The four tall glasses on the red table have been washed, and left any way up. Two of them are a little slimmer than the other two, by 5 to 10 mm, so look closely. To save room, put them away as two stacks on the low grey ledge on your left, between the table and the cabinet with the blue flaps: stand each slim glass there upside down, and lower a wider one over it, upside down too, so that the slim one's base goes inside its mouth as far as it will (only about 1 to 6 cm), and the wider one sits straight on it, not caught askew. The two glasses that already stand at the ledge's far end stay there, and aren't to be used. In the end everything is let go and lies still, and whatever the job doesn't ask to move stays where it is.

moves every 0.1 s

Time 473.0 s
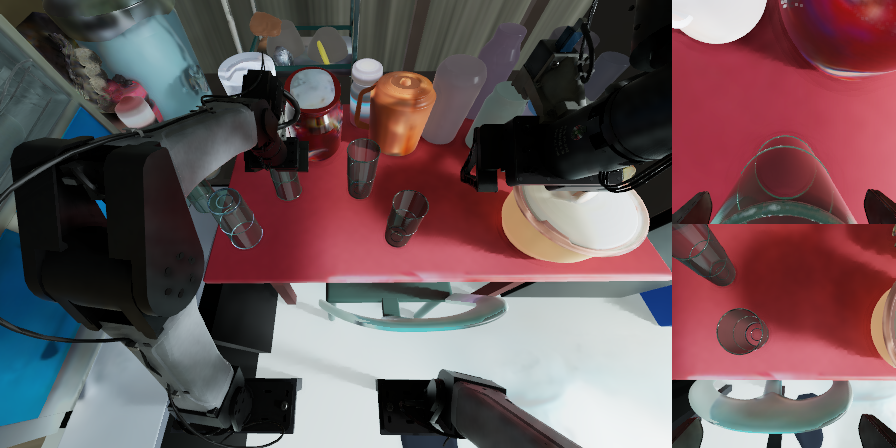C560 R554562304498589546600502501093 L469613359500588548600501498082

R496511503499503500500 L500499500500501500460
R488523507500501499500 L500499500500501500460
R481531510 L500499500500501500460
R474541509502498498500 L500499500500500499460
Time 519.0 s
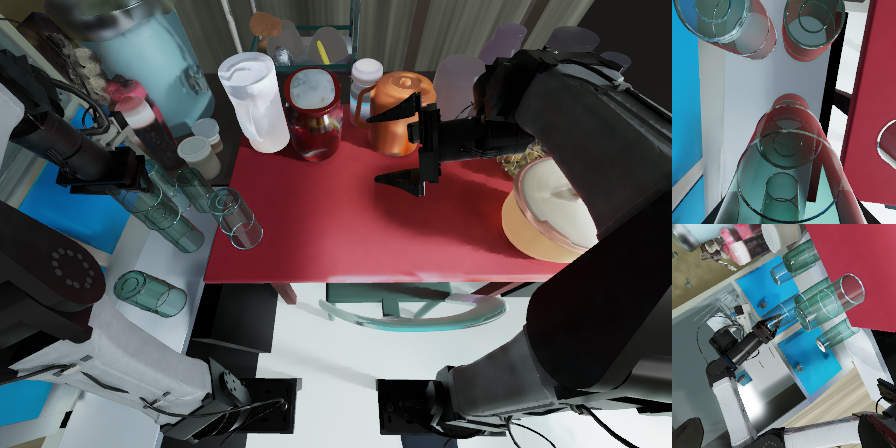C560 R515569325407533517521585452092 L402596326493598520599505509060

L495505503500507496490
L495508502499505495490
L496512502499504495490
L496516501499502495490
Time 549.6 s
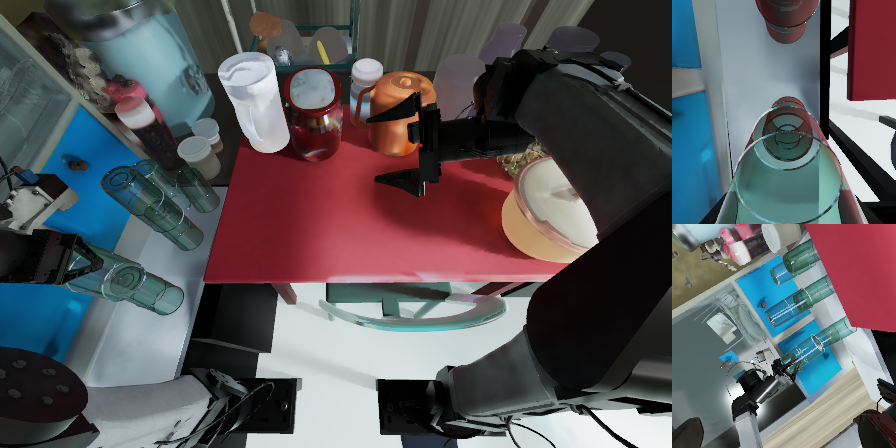C560 R515569325407533517521585452092 L398592287501597524600500496062

L503507497499491494490
L504507497498489494490
L504507497498486494490
L503507497497484495490
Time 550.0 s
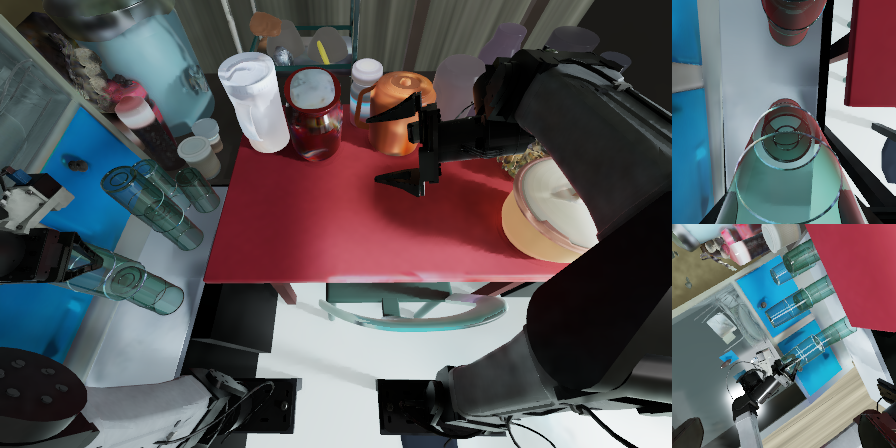C560 R515569325407533517521585452092 L398592287501597525600498503062

L503508496497482495490
L503508495496479496490
L503508494496477497490
L503509493495475497490
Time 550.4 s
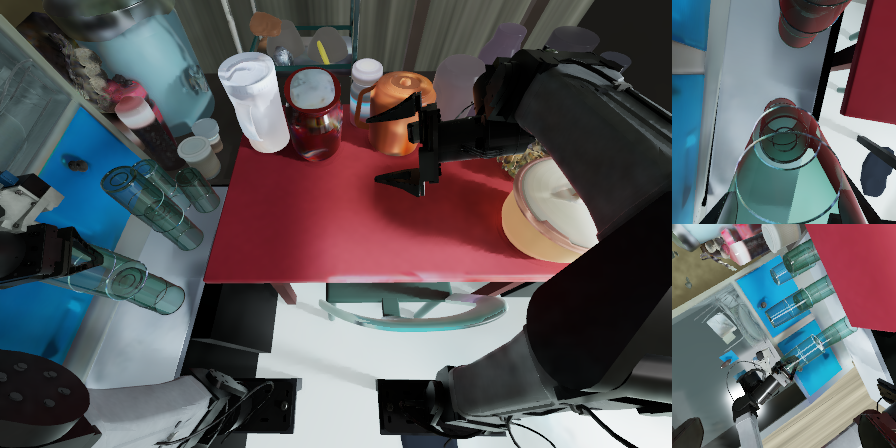C560 R515569325407533517521585452092 L399592287501597526598494520062

L502509494495474498490
L501510494494472498490
L501510494494470499490
L501510494494475500490
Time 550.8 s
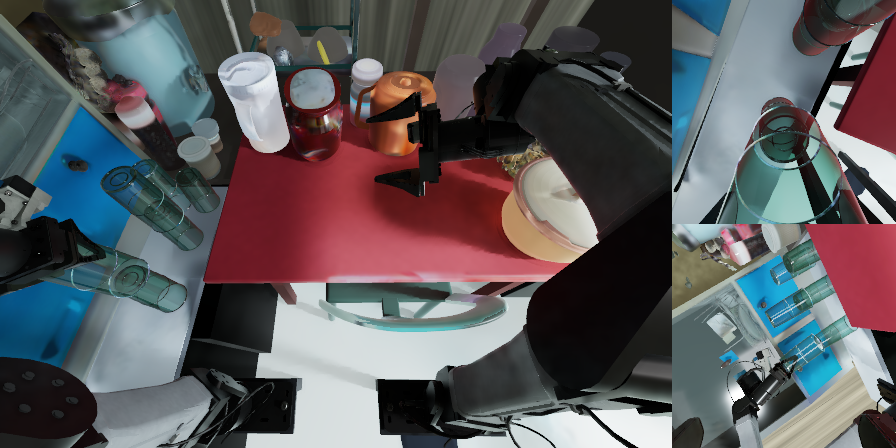C560 R515569325407533517521585452092 L399591288497597526590492542062

L502510495494481501490
L502510494494487501490
L501510493494491501490
L501510493494494501490
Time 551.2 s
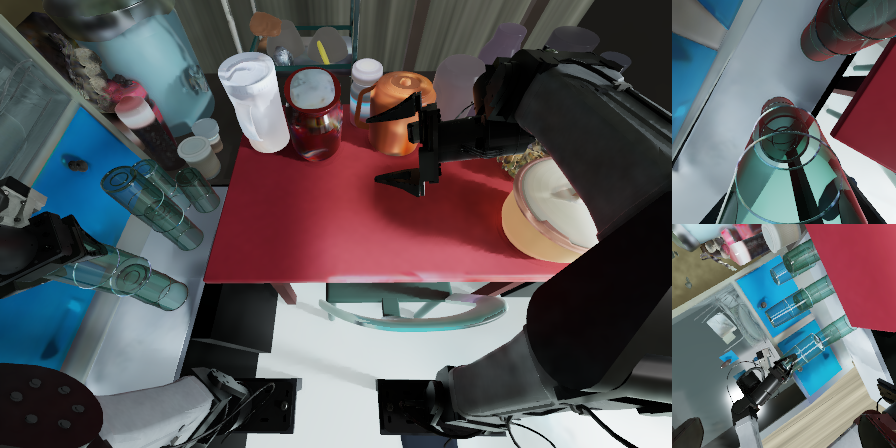C560 R515569325407533517521585452092 L400591288494597525586492551062

L500510492494495501490
L500510492494496501490
L500510492494496501490
L501510492494496501490
L500510492494496501490
L500510492494496501490
L500510492494496501490
L501510492494496501490
L501510493494496501490
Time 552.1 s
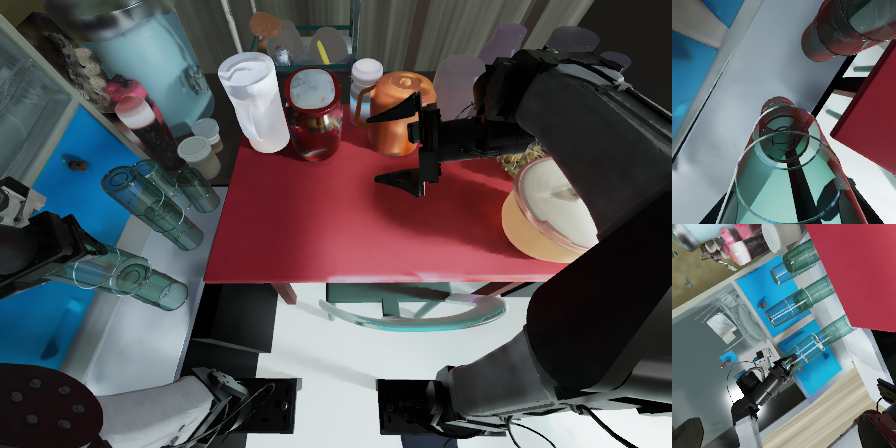C560 R515569325407533517521585452092 L400592288494597525585492552062

L500510492494497501490
L501509494495498500490
L503507496496499500490
L500504497496497500490
L498501497496496500490
L498496498496493502490
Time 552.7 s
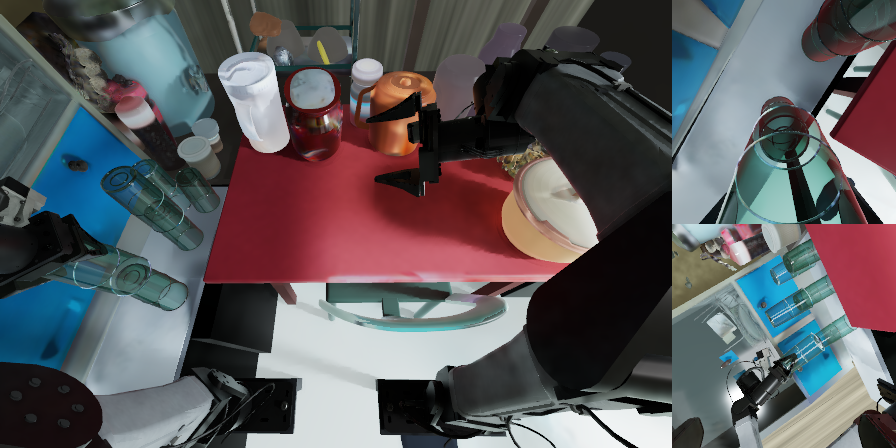C560 R515569325407533517521585452092 L400591288494597525585492552062

L498491498496491504490
L502490497497490506490
L504488495499489507490
L507488492500489508490
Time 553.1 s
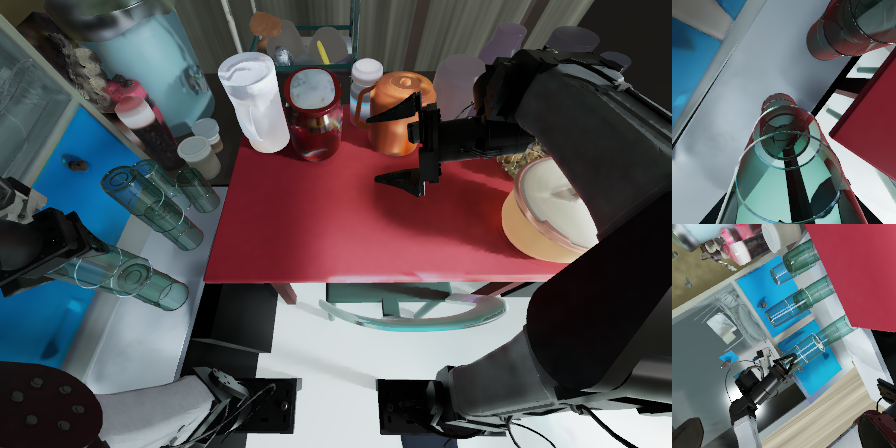C560 R515569325407533517521585452092 L400591289493597522582493557062

L511488489502490508490
L511489488502491507490
L507490489503492507490
L503490492503494507490
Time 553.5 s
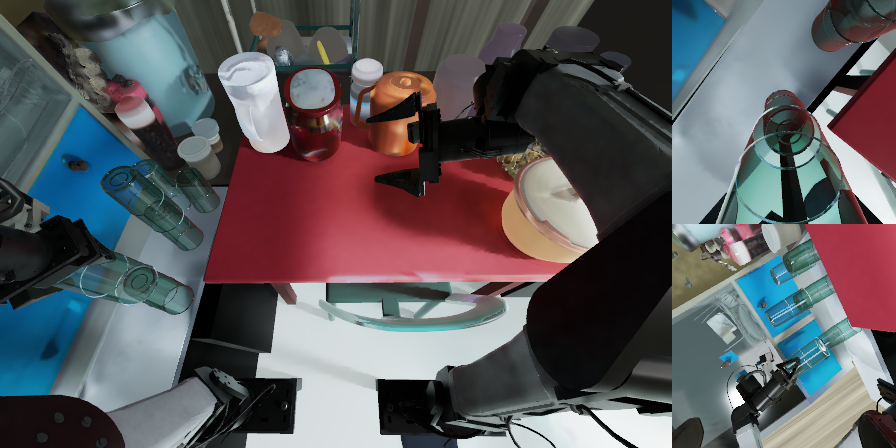C560 R515569325407533517521585452092 L405592285491598520578495563062

L502490494502495507490
L500490496502496507490
L498490498502497507490
L498490498502498507490
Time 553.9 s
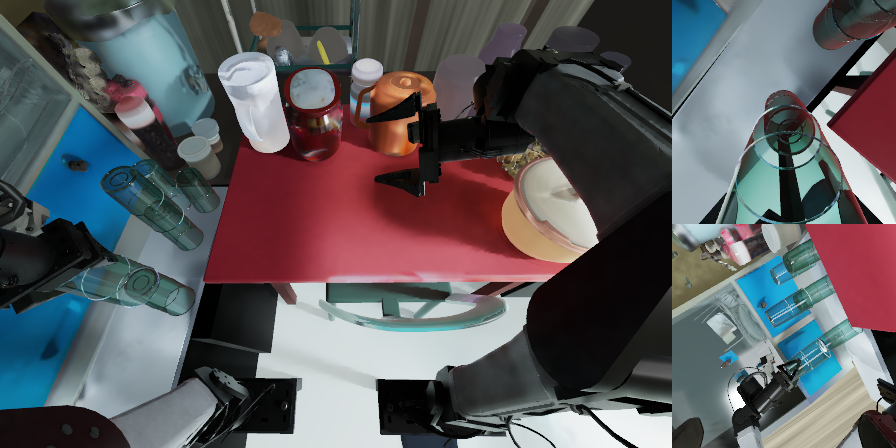C560 R515569325407533517521585452092 L406592284490597520576495564062

L498490499502498507490
L498490499502498507490
L497490500502498506490
L497493500502498504490
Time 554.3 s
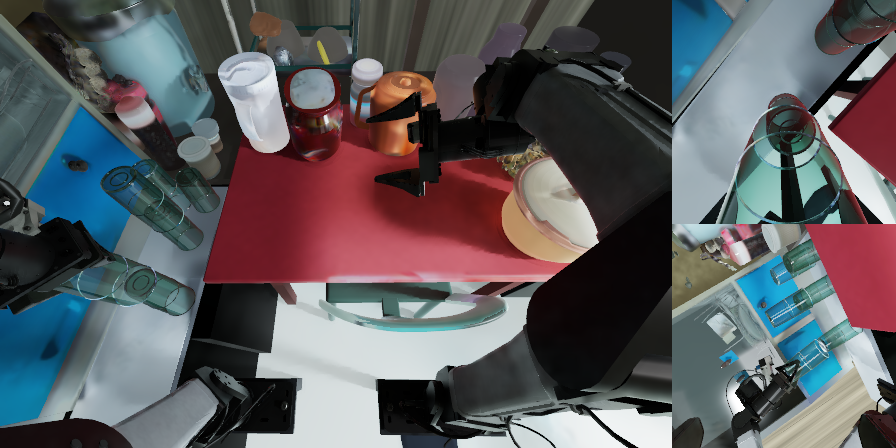C560 R515569325407533517521585452092 L406590284486597522576497565062

L498496500
L499498500
hold
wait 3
L500499499500497500490
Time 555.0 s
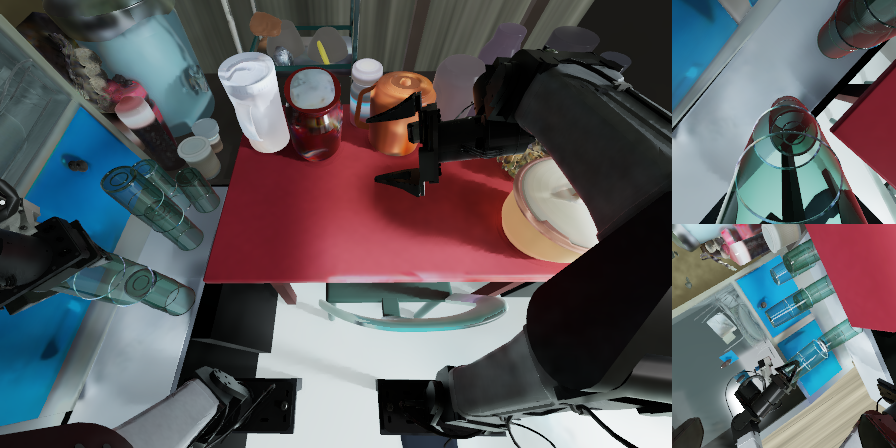C560 R515569325407533517521585452092 L405589283484596522575497566062

L501498498500493499490
L504497497499490499490
L508496496499489499490
L512498494499490499490
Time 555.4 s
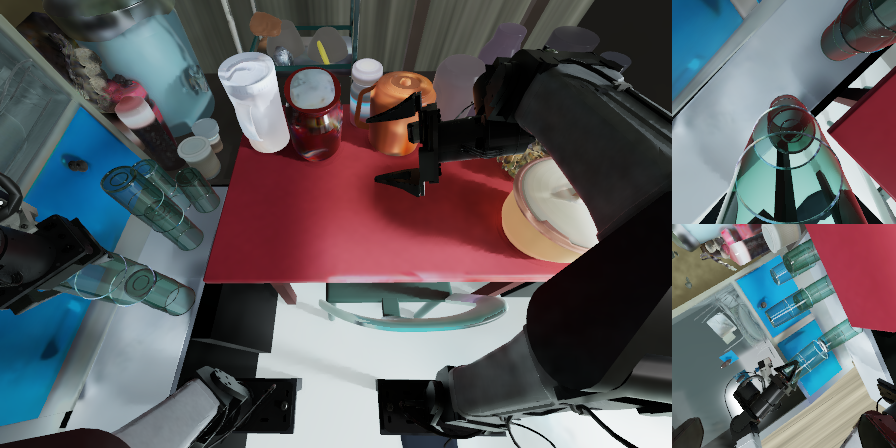C560 R515569325407533517521585452092 L407588283482596521570497572062

L513500493499492499490
L511503493499494498490
L509504493498497497490
L505504494498498498490
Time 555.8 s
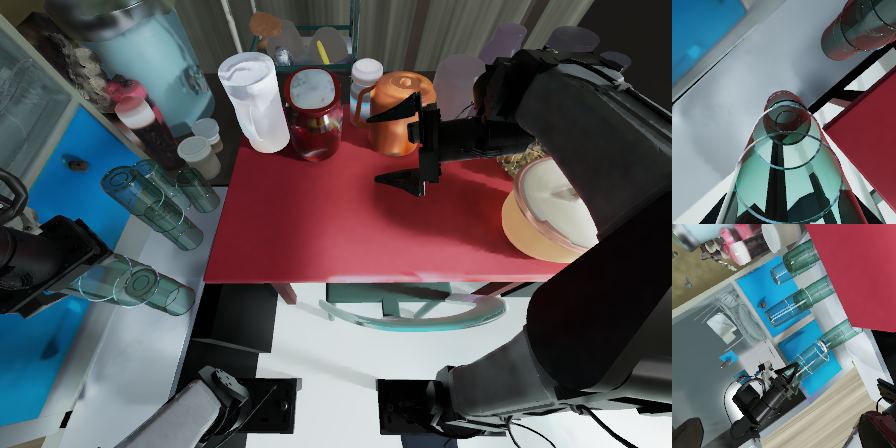C560 R515569325407533517521585452092 L409588282481596521566497575062

L504503496498499498490
L503503497
L503502497
L503502497
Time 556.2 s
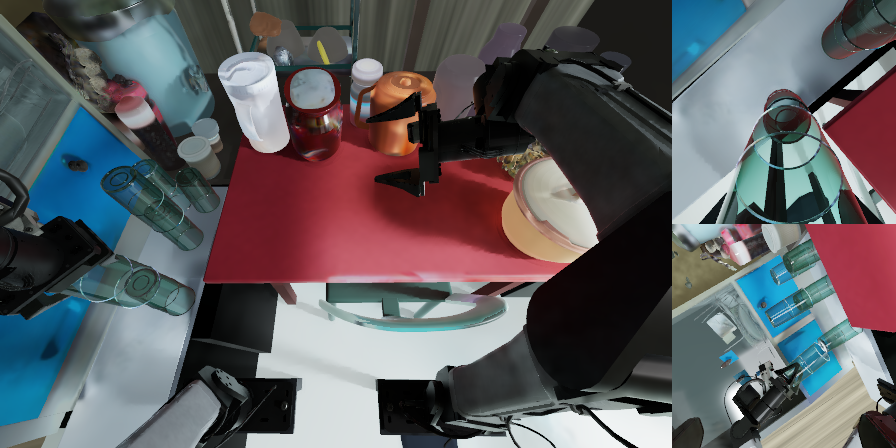C560 R515569325407533517521585452092 L410588282481596521566496575062

L503502497
L502502498
L501502499
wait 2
L499504500499500500490
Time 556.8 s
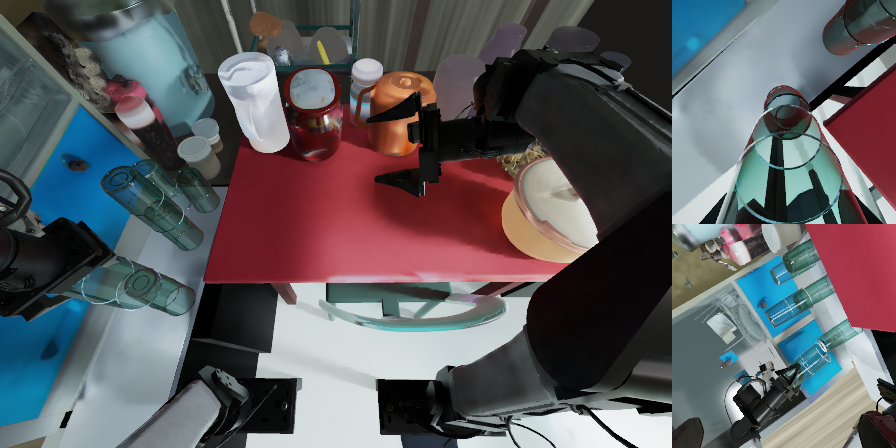C560 R515569325407533517521585452092 L410589281482597519565497576062

L498507500499500501490
L497508502
L496507505
L496506507501503502490
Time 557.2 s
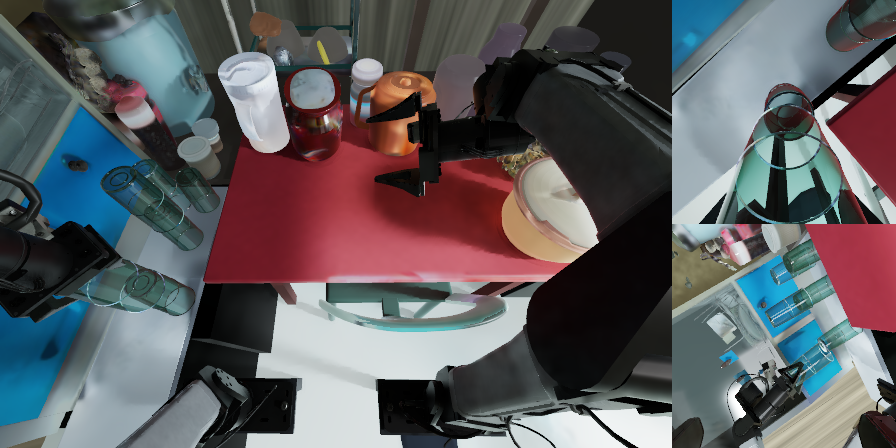C560 R515569325407533517521585452092 L410591282482597518566498575062

L496507507500506502490
L496507507500510502490
L496507508500513501490
L497507508499516501490
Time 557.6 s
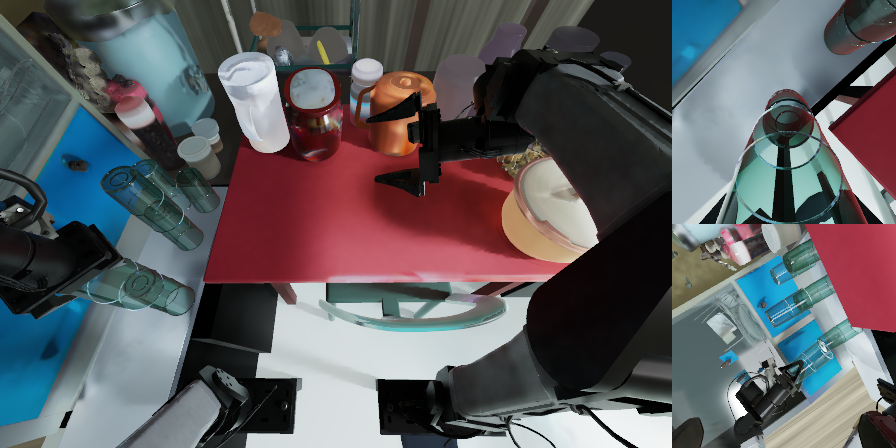C560 R515569325407533517521585452092 L409592282481596519569500572062

L497507508499518500490
L496507508499519500490
L496507508499520499490
L496507507499521499490
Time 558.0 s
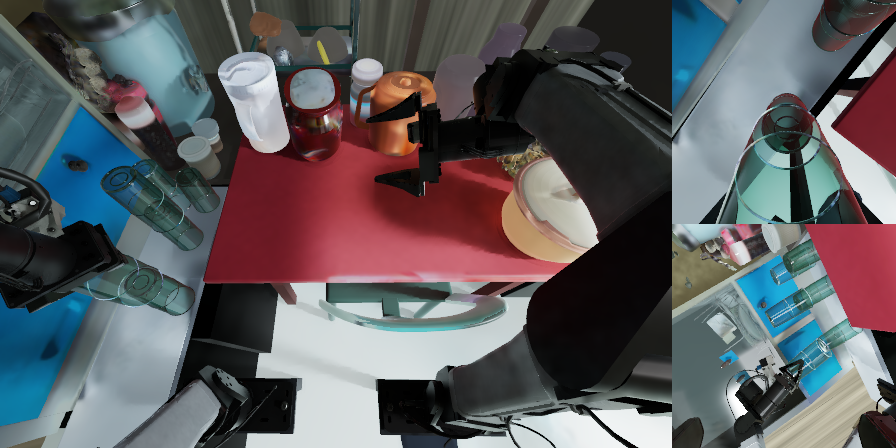C560 R515569325407533517521585452092 L409592284481596521580502560062

L496507507499521498490
L496507506499521498490
L497507505499522498490
L498507505499523498490
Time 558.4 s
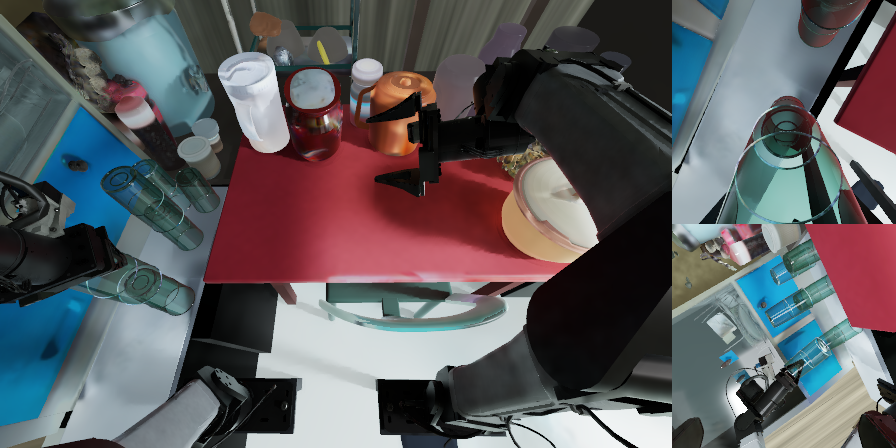C560 R515569325407533517521585452092 L408592285485596524590504543062

L498506504498523498490
L498506504498523497490
L498505504499523497490
L497501505500523498490
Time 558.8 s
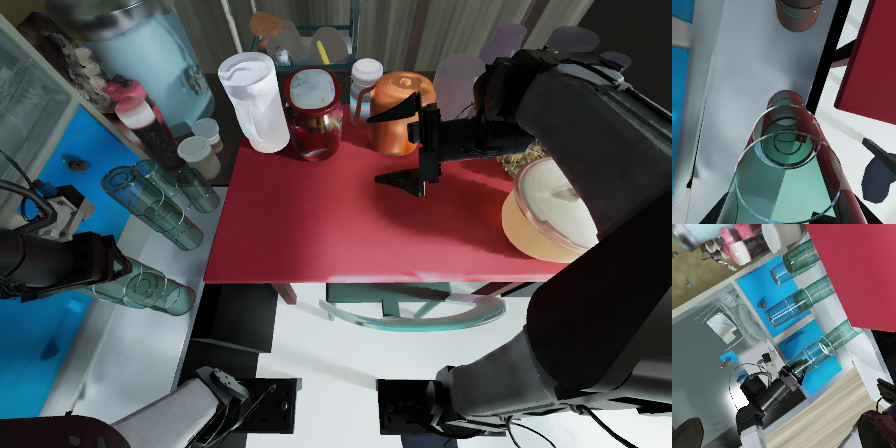C560 R515569325407533517521585452092 L408595284492597521597503523062

L495494507502523500490
L494493507502522500490
L493493507503521500490
L492493507503519500490
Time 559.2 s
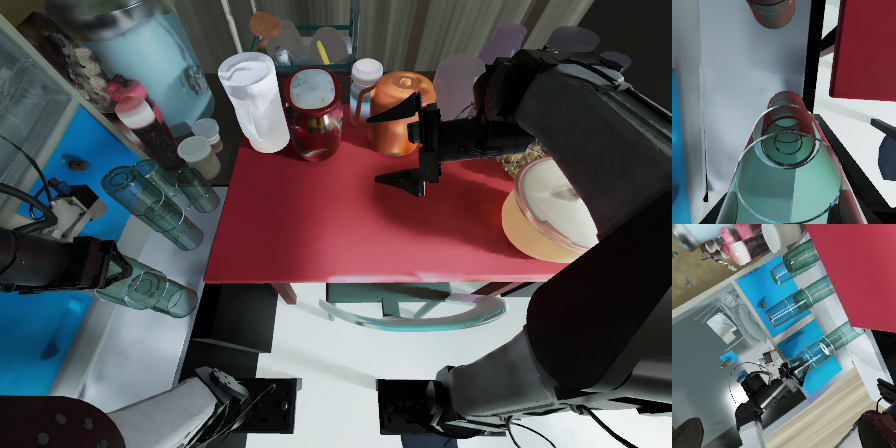C560 R515569325407533517521585452092 L408596284498598520600501506062

L492493507503518500490
L492494508503517500490
L492496508503516499490
L492496508503511499490
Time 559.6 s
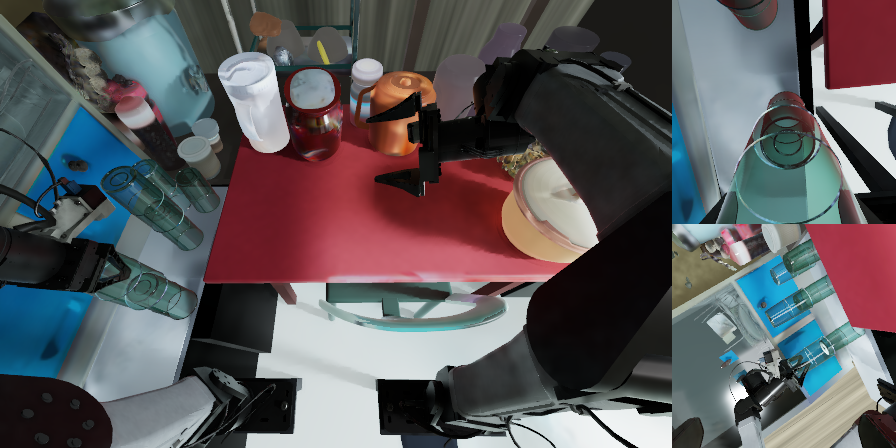C560 R515569325407533517521585452092 L408596285503598518599499489062

L492496507503507498490
L493494507504504499490
L493494507504502499490
L494494506504502500490
